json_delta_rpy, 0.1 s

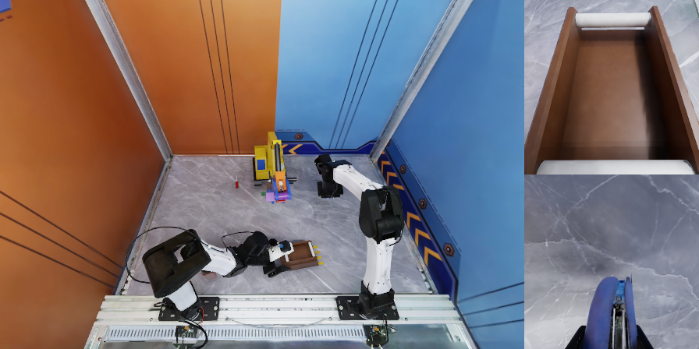R 435 -255 63, 20 -26 -94, -9 -97 25, 34. L 162 -33 36, 15 -83 -54, -98 -18 -1, 78. Camera -128 55 874, 65 0 -76, 0 -100 0

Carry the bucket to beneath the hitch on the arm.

{"right": {"position": {"x": -13.1, "y": -0.2, "z": 5.9}, "rotation": {"roll": 2.1, "pitch": 2.4, "yaw": 5.5}, "grip": 0.00}, "left": {"grip": 0.39}}
